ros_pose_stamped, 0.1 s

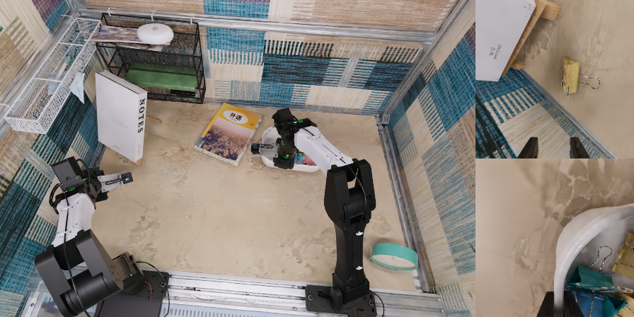R 428 -121 64, 14 9 -99, 99 -7 14, 7. L 283 466 117, 62 22 -75, -70 -25 -66, 25. Camera -99 0 928, 52 3 -85, 8 -100 1
right_pose: {position: {x: 0.4285, y: -0.1208, z: 0.0638}, orientation: {x: 0.728, y: 0.680, z: 0.082, w: 0.018}}
right_gripper: {position: 0.0067}
left_pose: {position: {x: 0.2829, y: 0.4662, z: 0.1165}, orientation: {x: -0.765, y: 0.538, z: -0.206, w: 0.288}}
left_gripper: {position: 0.0254}

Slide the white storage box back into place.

right_pose: {position: {x: 0.4368, y: -0.1211, z: 0.0638}, orientation: {x: 0.746, y: 0.661, z: 0.082, w: 0.021}}
right_gripper: {position: 0.0020}
left_pose: {position: {x: 0.2829, y: 0.4661, z: 0.1165}, orientation: {x: -0.765, y: 0.538, z: -0.205, w: 0.288}}
left_gripper: {position: 0.0263}
